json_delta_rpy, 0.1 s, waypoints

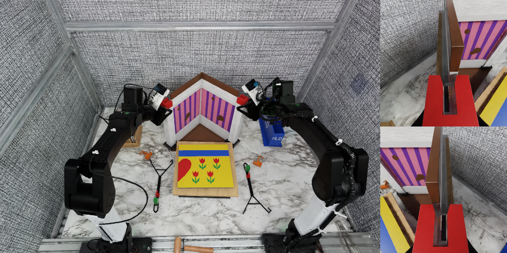R 472 -160 264, 59 64 -50, 73 -68 -1, 32. L 462 154 262, 63 -60 -49, -69 -72 -1, 32. Camera -151 66 873, 65 -1 -76, -2 -100 0

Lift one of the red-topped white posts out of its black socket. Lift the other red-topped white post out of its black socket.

{"right": {"position": {"x": -7.9, "y": -0.4, "z": 40.4}, "rotation": {"roll": 1.1, "pitch": -2.4, "yaw": 0.9}, "grip": 0.21}, "left": {"position": {"x": -7.6, "y": 0.6, "z": 45.8}, "rotation": {"roll": -1.1, "pitch": -2.7, "yaw": -0.4}, "grip": 0.21}}
